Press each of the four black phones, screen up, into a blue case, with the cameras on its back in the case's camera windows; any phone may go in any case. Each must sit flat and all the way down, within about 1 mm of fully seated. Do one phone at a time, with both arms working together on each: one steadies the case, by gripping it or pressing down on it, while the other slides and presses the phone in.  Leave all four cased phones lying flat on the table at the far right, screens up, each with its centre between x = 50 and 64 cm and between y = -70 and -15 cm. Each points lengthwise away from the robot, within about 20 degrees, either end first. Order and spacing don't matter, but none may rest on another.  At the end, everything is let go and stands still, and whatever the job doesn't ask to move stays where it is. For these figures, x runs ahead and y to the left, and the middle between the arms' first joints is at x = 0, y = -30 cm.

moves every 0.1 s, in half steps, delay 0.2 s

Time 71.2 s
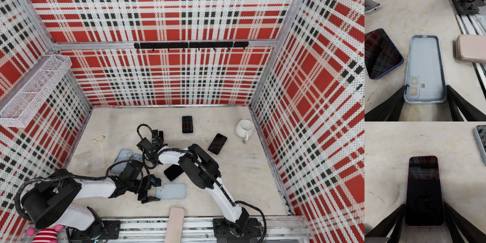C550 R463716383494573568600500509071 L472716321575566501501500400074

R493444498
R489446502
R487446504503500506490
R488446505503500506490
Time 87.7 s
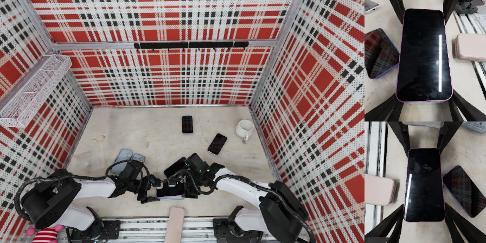C550 R500705321451587504495493600071 L472716321575566500499500400074

R504520496 L503500503
R506518495 L503500503
R506514495 L503500503
R506510495 L503500503
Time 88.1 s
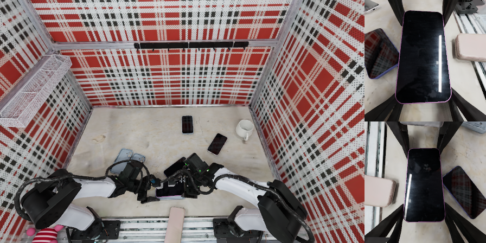C550 R500707321451587503495494600071 L472716321575566500499500400074

R503504497 L503500503
L503500503
L503500503
L503500503
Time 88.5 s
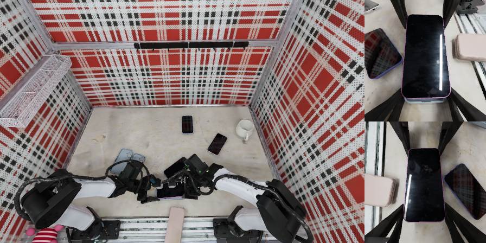C550 R500708321452588502495495600071 L472716321575566500499500400074

R497508500
R496516501 L503500503
R494524500 L503500503
R496526501 L503500503
R496516501 L503500503
R499510501 L503500503
L503500503
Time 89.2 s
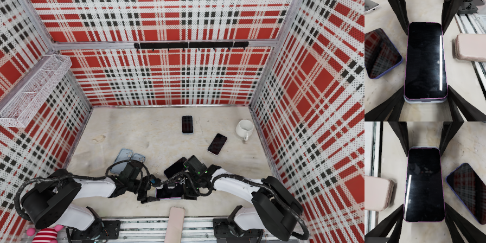C550 R499711321452588502495495600071 L472716321575566500500500400074

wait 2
L503500503
R497502500 L503500503
R492502500
R486502499
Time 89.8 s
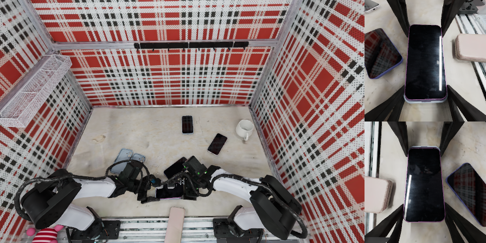C550 R499712321451587502495495600071 L472716321575566500500500400074

R486502499
R487500501
R487500501 L503500503
R487500501 L503500503
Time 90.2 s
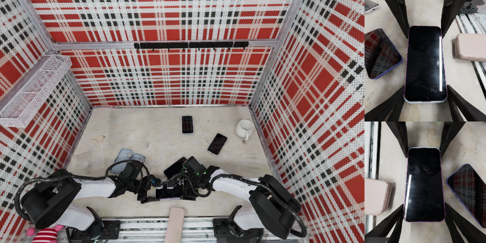C550 R498712321452588503496495600071 L472716321575566500499501400074

R487498501 L503500503
R487498501 L503500503
R487498501 L503500503
R487498501 L503500503
R487498501 L503500503
R489502502501498504490 L503500503
R491506502500498508490 L503500503
R493510501499498511490 L503500503
R494514503501498516490 L503500503
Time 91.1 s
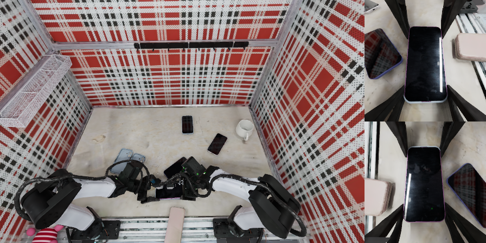C550 R499713321451587503496495600071 L472716321575566500499501400074

R493510501501498513490 L503500503
R493504501500498508490 L503500503
R493502501500498506514 L503500503
R493502501500498506514 L503500503
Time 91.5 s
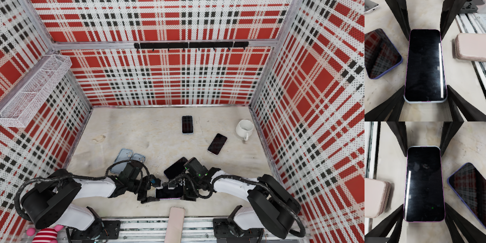C550 R499714321448586503497495600071 L472716321575566500499501400074

R494504500500498506510 L503500503
R503506497 L503500503
R506506497 L503500503
R504504499 L503500503
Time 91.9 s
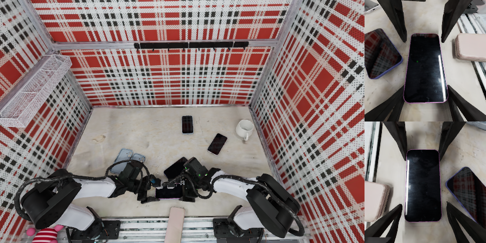C550 R497714321445584503496494600083 L472716321575566500499501400074

R504484499 L503500503
R504466499 L503500503
R501454499493512495500 L503500503
R493442504489524494500
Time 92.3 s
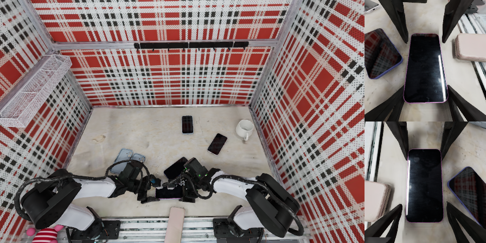C550 R498714320446584501495496600083 L472716321575566500499500400074

R481454506478548488500
R476472500467566481500 L503500503
R477488499458580481474
R479500503453588484474 L503500503
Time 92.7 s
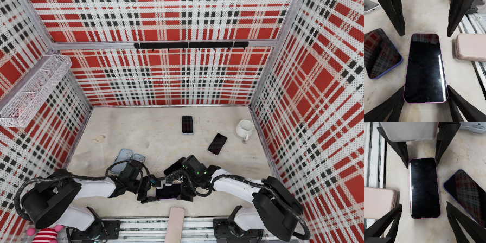C550 R494706320447585502509503600083 L472716321575566500499500400074

R483506508454590488464 L503500503
R478508509455588492477 L503500503
R483512511466570496466
R485514513477554499477
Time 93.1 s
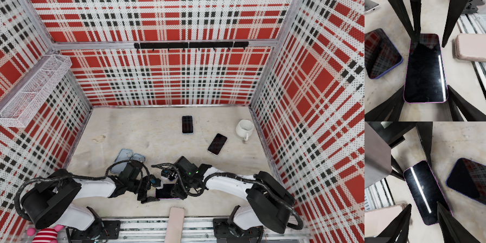C550 R490709319454589500546524585036 L472716321575566500499500400074

R488516516490536501475 L503500503
R488522516499522501486 L503500503
R494532514503512500500
R497538511504508499500
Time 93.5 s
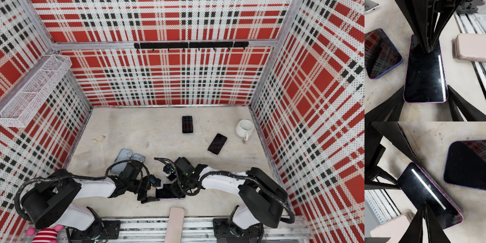C550 R488712319454589499562533571000 L472716321575566500499500400074

R499540511506506497500 L503500503
R504550507504504496500 L503500503
R511544503503504492500
R521544500501504486500
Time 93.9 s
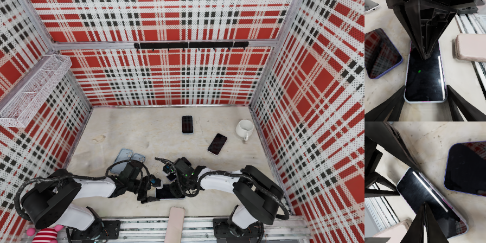C550 R484714321448585501561536571000 L472716321575566500500500400074

R531544496499506482500
R534544493498506480500 L503500503
R537546493497506479500
R537546493498506477500 L503500503
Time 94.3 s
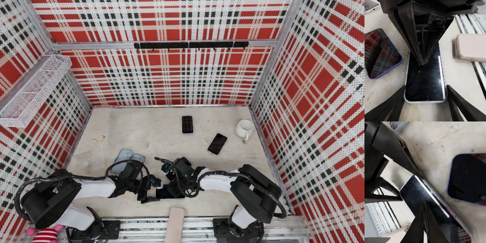C550 R483714321446584502559537571000 L472716321575566500500500400074

R537546493498506477500
R537546493498506477500
R533520497498506477514 L503500503499498501490
R530496500498506480509
R538456506510506472537 L508494509500498500490
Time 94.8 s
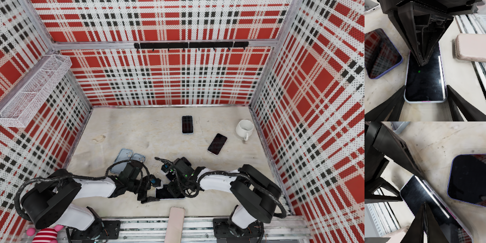C550 R483713321445584501559538571006 L472716321575566500500500400074

R549420512520508466529 L511488515
R587398512528504453540 L525434539513496488490
R619392508530500443533 L538382565528494474490
R645430511523498442537 L528350593527482473490
